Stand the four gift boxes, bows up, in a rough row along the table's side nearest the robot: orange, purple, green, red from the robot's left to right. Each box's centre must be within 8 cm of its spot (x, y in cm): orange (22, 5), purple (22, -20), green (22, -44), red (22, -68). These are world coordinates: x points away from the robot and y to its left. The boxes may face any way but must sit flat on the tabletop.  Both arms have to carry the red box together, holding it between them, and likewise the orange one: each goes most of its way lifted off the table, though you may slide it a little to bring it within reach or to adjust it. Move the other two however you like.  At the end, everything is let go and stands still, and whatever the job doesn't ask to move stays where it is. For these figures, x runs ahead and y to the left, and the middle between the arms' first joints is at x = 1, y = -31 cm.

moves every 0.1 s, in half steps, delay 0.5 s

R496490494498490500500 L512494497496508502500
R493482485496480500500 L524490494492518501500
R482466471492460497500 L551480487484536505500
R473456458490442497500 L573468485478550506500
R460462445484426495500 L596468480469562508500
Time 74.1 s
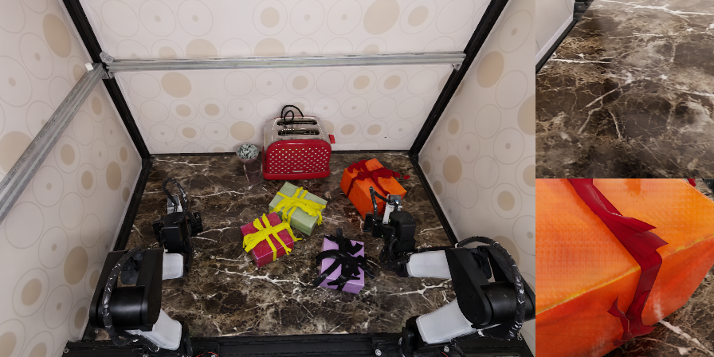C550 R601702381521543588598488482096 L426701380467539586594511531097

R446478434478414495500 L610472479465570508500
R435488429472406494490 L620480474461574507500
R429484427474402496490 L625490464457576509500
R425478423478402499484 L627492458455576509492
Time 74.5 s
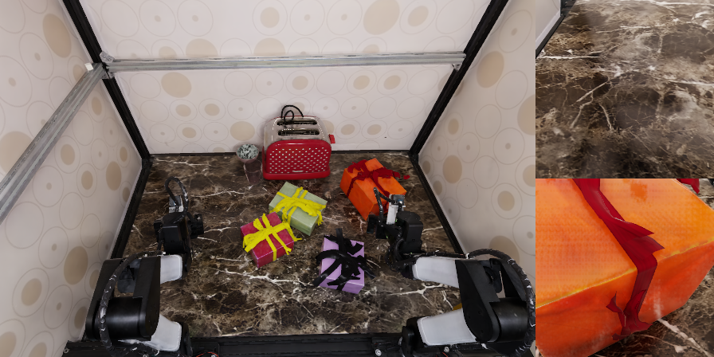C550 R601698379514544589599488491096 L429700378474544586597513522097

R424480413478402501489 L627490455457576509492
R424482407480404501489 L624488452459572507493
R428482405480406503494 L620492450459568507500
R431488399480410505500 L622500446459566507500
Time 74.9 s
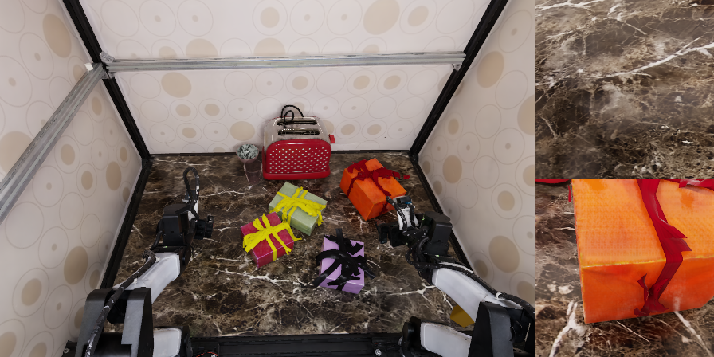C550 R599692371485551585596486525090 L444694375500555583598518488097

R433488393480412507500 L624500444459566507500
R433486387482416507500 L628498445461564507500
R436482385482420507500 L628496445464562506500
R445482400485436509500 L604498451470548504500
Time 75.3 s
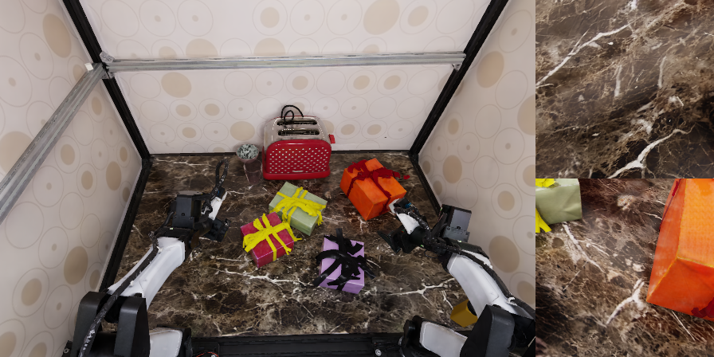C550 R593688362455560566576487564073 L463690371525570567585516451088

R452482415487450509500 L577500457476536502500
R464482439491468509500 L540498469484520501500
R474482462493480510500 L519496481490510499500
R483484479495490508500 L509494491494506500500
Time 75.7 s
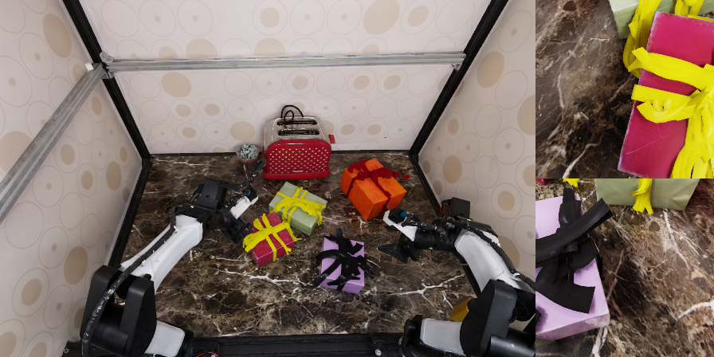C550 R586688350436567537545494589071 L484689365540581542563508423087

R487484485495492508500 L508490497496504498500
R487484487493494508500 L508490499
R487484489493496508500 L508490499
R489486489495498508500 L508492499
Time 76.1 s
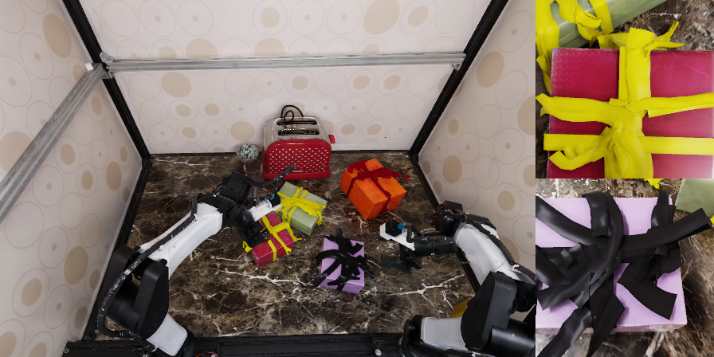C550 R581688341429568519523498597071 L496690360544586525548501412087

R491490491496500506500 L504496498
R494492496
R498494500
hold
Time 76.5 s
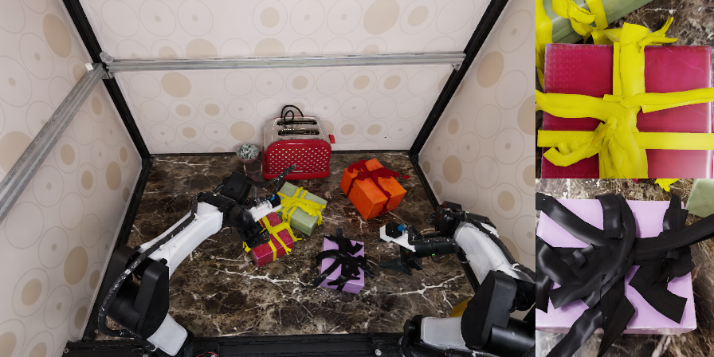C550 R581687340428568516520498598071 L496690359544586524548500412087

hold
hold
hold
L515530511
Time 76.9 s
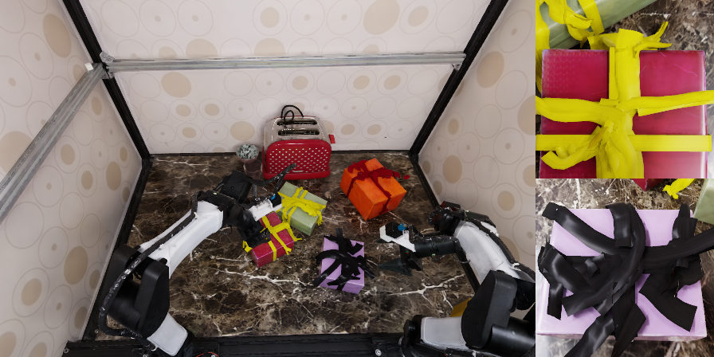C550 R579686338426566514519501598071 L496689359546586523547499412087

L531562518500502500500
L535578520
L529580516
L513562509502496500500
L504544506502494502500
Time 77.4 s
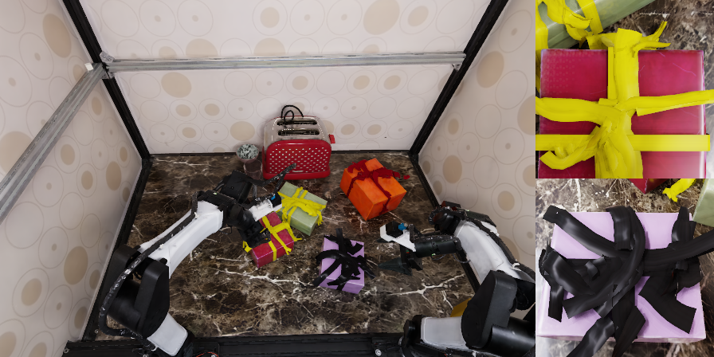C550 R579685338426566514519501598071 L496689359546586522547498412087

L498532502500494502495
L492528497498494504495
L486528495495494508494
L482528493495492508494
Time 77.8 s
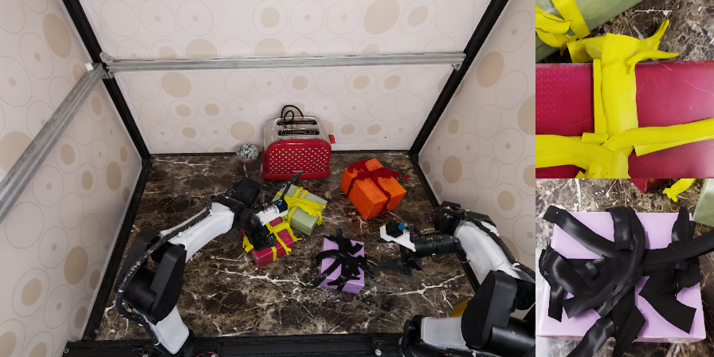C550 R579685338426566514519501598071 L501700361545587519544497410087

L474528494495494510494
L466528496495496512494
L448528498495506512494
L430528501495514512494
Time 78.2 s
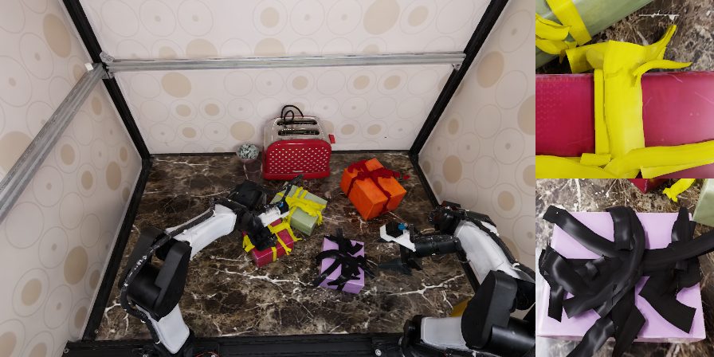C550 R579685338426566514519501598071 L502702362546586521544498410082

L409528506495526512494
L399528505493536512494
L399526505493546512494
L402526501493552512494
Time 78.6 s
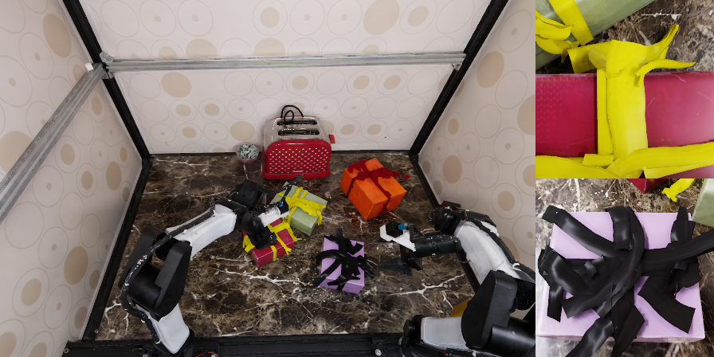C550 R579685338426566514519501598071 L502702362546586521544498410074

L408526496493554512494
L417524488491552509494
L439524478491540509494
L462524471489526509494
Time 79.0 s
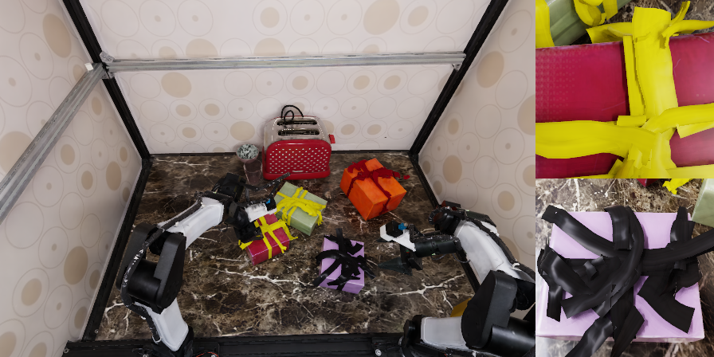C550 R579685339426566514519501598071 L491702367549586517533500406066

L482520467489516507530
L490516469490508503532
L494514470488504501518
L498514466484504499500
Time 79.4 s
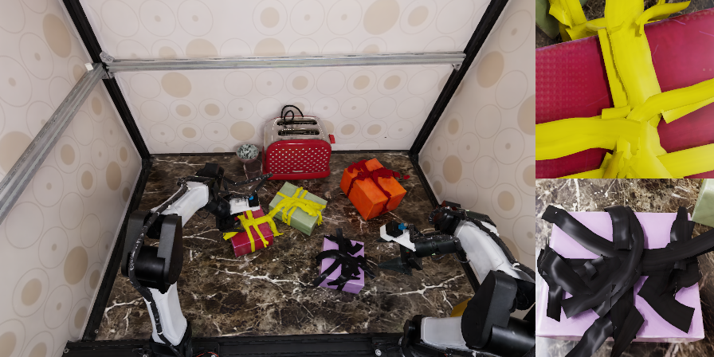C550 R579685339426566514519501598071 L478702372550586507511502401057

L502494468486502497500
L506472470486502497500
L504450476488502497500
L503430480492502497500
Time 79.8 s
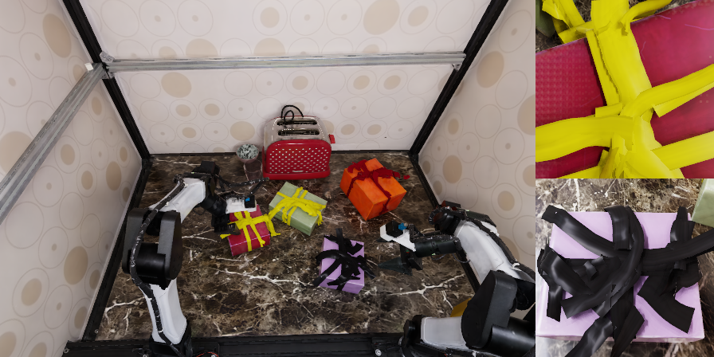C550 R579685339426566514519501598071 L477702373551586505502504400085

L501448478492500497500
L502470474490500497500
L502484472492500497500
L501486478494500498500
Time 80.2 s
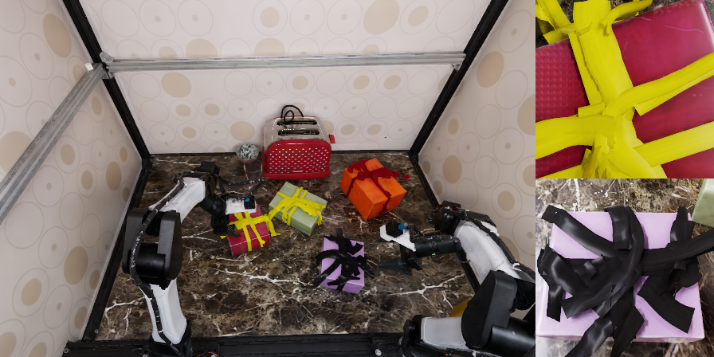C550 R579685339426566514519501598071 L477700371551586502501501400085

L503484482
L503484484
L503484488
L501486492
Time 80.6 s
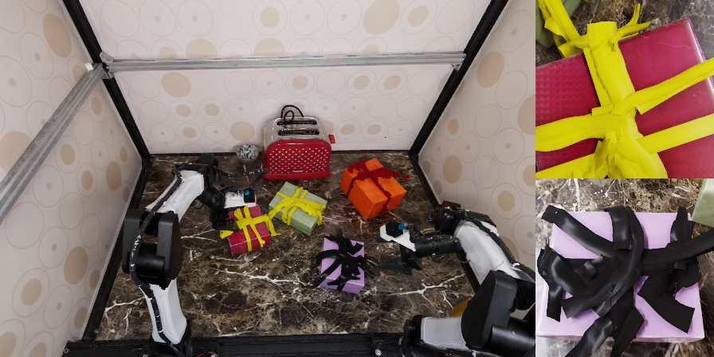C550 R579685339426566514519501598071 L477695371551586500501500400085

L500492496
hold
hold
hold
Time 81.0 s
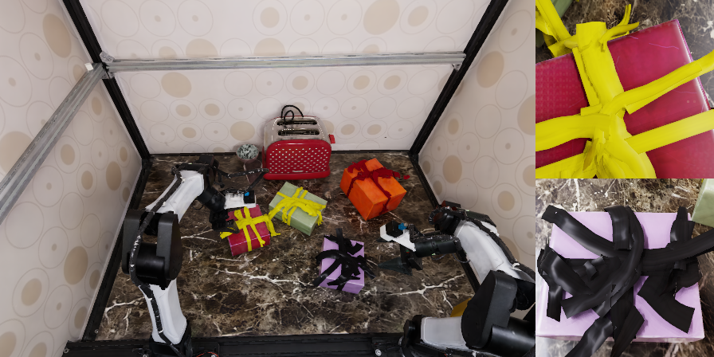C550 R579685339426566514519501598071 L477694369551586499501498400085

hold
L521492491500502496500
L541480483501506492500
R500502498 L584472468499510484500
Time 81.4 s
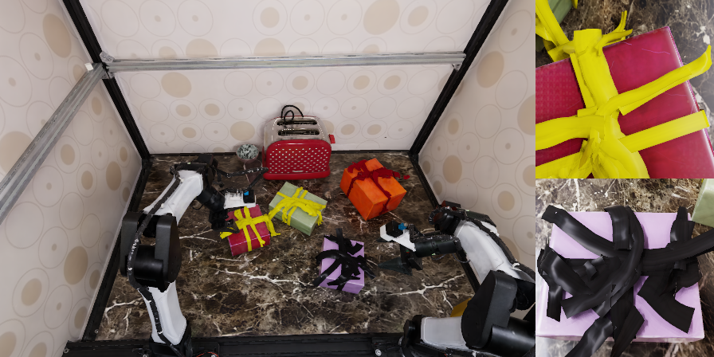C550 R579685339426566514519501598071 L477692369552585499501498400085

L622468452497514478500
L648478442496516474495
R500504498500502500500 L659490439494514472495
R502506496 L660500445494512472494
R502508494 L662504451494510472494
R501510492 L655504458498506474494
R501512490498502502500 L651508464498504476494
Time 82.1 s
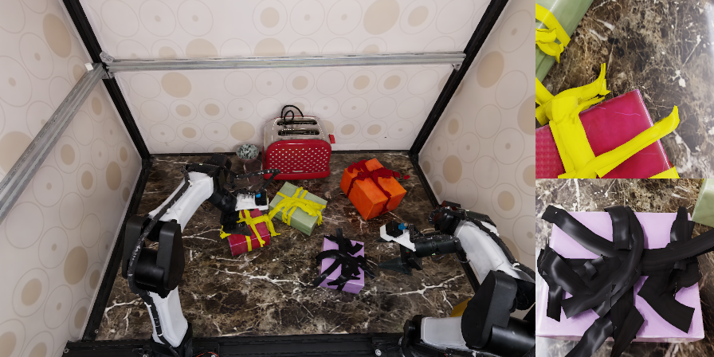C550 R579685339426566514519501598071 L491688363557582494492499400084

R501512490 L620516478495500482495
R501510490 L593520492495496488500
R499508492 L554526506494494494500
R497508492 L527522518498492496500
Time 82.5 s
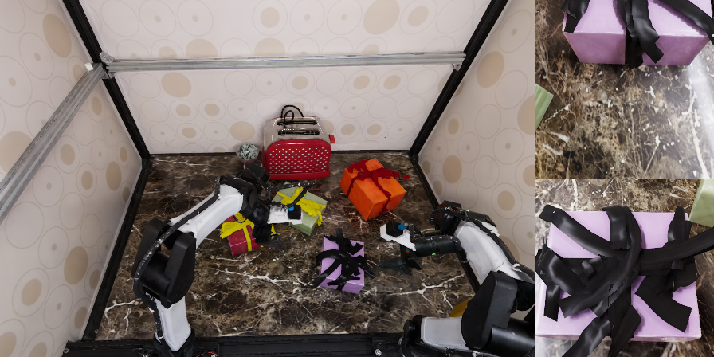C550 R580685339426566515520500598071 L517687351566574485480498402076

R497506492 L515520519500494498500
R497506492 L509520515
R498504496 L507522513
R498502498 L507524511
